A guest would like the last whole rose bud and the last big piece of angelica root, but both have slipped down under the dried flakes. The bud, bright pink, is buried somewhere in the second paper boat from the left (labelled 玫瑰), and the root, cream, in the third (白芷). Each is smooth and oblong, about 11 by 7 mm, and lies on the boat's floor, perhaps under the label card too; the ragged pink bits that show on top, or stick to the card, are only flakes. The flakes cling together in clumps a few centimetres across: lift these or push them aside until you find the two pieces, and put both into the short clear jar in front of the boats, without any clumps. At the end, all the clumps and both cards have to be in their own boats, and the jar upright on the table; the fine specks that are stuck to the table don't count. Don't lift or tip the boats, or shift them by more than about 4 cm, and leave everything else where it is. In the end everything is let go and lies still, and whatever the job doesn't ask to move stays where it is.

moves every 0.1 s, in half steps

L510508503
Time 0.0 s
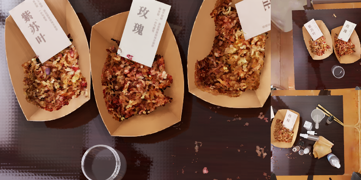C572 R551612271501588548600500498092 L416611274504588547600498496092

L520516504498500499500
L547538510496498501500
L566548515496496501500
L587564522497494503500
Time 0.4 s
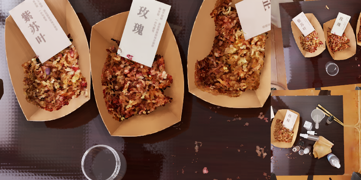C572 R551612271501588548600500498092 L423618274506591541600497492092

L594570528499488504500
L600574534499484504500
L601576540501482502500
L597580545499480502500
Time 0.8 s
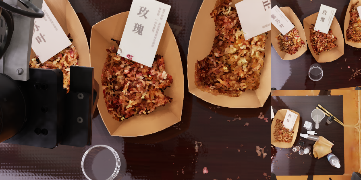C572 R551612271501588548600500498092 L444634276505594534599499489092

L593582544498480501500
L577566542500482500500
L564554536502484501500
L544536528504486501500
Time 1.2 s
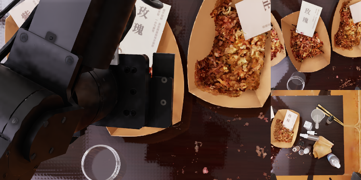C572 R551612271501588548600500498092 L458645280503595530600499493092

L529526521504488501500
L512514516504490501500
L503508511504492501500
L500506508503494503500
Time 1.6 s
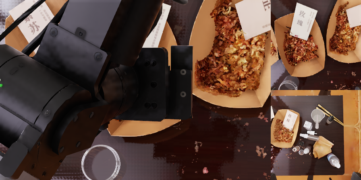C572 R551612271501588548600500498092 L461647282503595531600498496092

L498506506503496505500
L498506506
L498506506
L497506503
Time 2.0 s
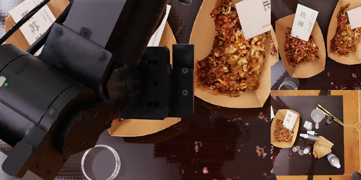C572 R551612271501588548600500498092 L461647283501595531600500497092

L497504503
hold
hold
hold
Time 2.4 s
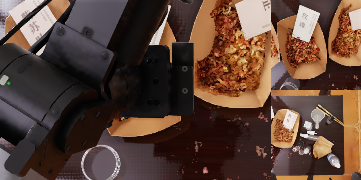C572 R551612271501588548600500498092 L460647283500595532600501498092

hold
L501508498496510501460
L500514500493518502460
L498534499488544507461
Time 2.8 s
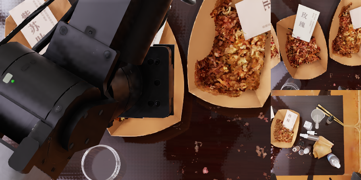C572 R551612271501588548600500498092 L460649283499595531600503494049

L498552499481568509481
L496568499473594513490
L498576499469612514500
L502578499467622511500
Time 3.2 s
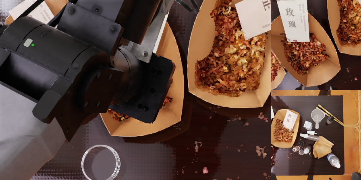C572 R551612271501588548600500498092 L457660284498598518589509456035

L504578495466626511500
L504566495469620507500
L506552495472610504500
L508542500482580499500
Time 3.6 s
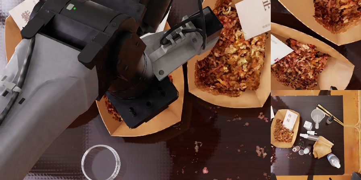C572 R551612271501588548600500498092 L456674283494600501553504415035

L511538505490550493500
L512530503495528490500
L509528498495516490500
L504520493492510491500
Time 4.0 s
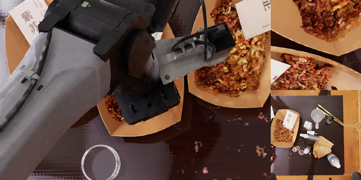C572 R551612271501588548600500498092 L456678285494600501540504408035

L505512491492506491500
L505504491492504491500
L503502488492502491500
L503502488492502491500
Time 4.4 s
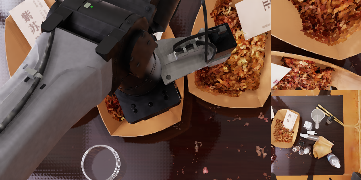C572 R551612271501588548600500498092 L457679285495600502538504408035

L504502487492502491500
L503502488492502493500
L503500490493502496500
L502498492
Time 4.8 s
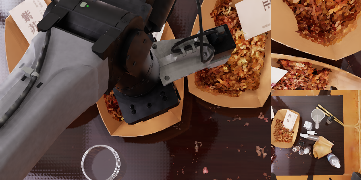C572 R551612271501588548600500498092 L457679284498600500538501407035

L500498494
L498498493
L497498495
L497498495
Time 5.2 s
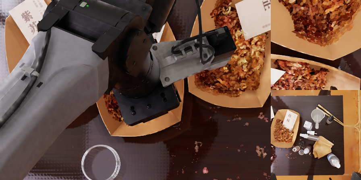C572 R551612271501588548600500498092 L457680284498600498537499407035

hold
hold
L501496504
L501496504
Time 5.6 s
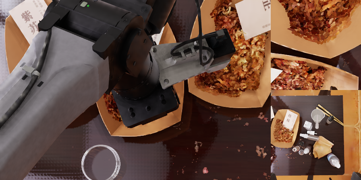C572 R551612271501588548600500498092 L457680283498600497537498407035

L500496506
L501498504
L501498504
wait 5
L498508499
L496516499
L496524499
L496532499
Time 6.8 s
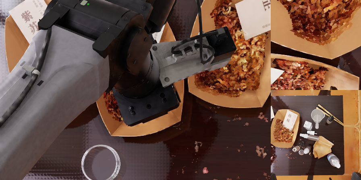C572 R551612271501588548600500498092 L457679283498600498537499407035

L496536499
L496538499
L498530501
L498526501
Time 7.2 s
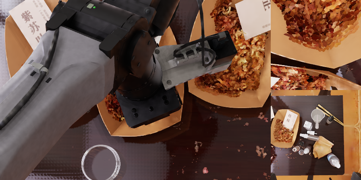C572 R551612271501588548600500498092 L457683283498600497537498407035

L498520501
L496518499
L496516499
L497516497
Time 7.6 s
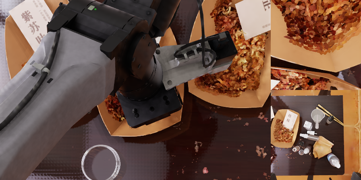C572 R551612271501588548600500498092 L457684283498600497537498407035

L496514499502498499495
L498508501502498499495
L499502502502498499495
L501498502502500499495
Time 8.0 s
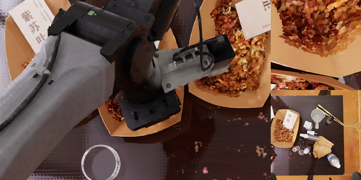C572 R551612271501588548600500498092 L456686283498600498538499407028

L502498501500500500495
L500498500500500500495
L500498500500500500495
L500498500500500500495
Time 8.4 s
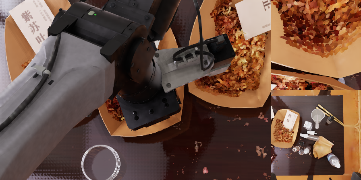C572 R551612271501588548600500498092 L456686283498600498538499407027

L500488500500500500508
L500478500
L502466501
L502454501
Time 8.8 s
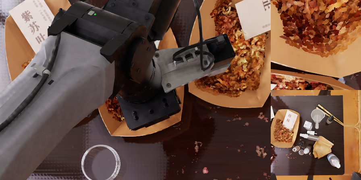C572 R551612271501588548600500498092 L456686283498600498538499407027

L501450502
L502452501
L499460498
L499464496
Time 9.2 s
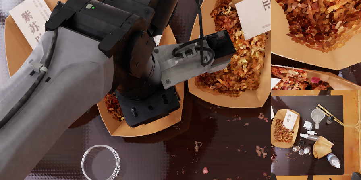C572 R551612271501588548600500498092 L457683284498600497538498407027

L501466498
L500466500
L501466502
L501466502
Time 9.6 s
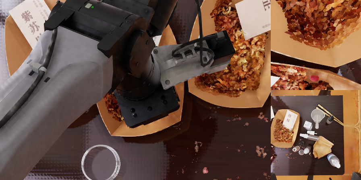C572 R551612271501588548600500498092 L456683283497600497538498408027

L501468502
L500480500
L499492498
hold
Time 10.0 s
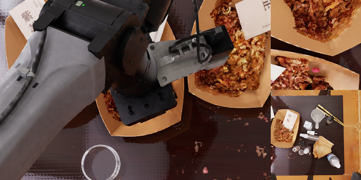C572 R551612271501588548600500498092 L457679284498600498538499407027

hold
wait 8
L489504507
L480504513
L462504522
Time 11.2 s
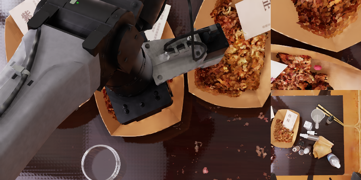C572 R551612271501588548600500498092 L455678284498600498539499408027

L450506527
L450512527
L456518522498506501500
L475530513498508501500
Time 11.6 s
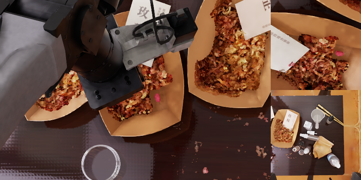C572 R551612271501588548600500498092 L447678289499600499541500409027

L490538505498508501500
L499538502498506501500
L499538502
L499536498
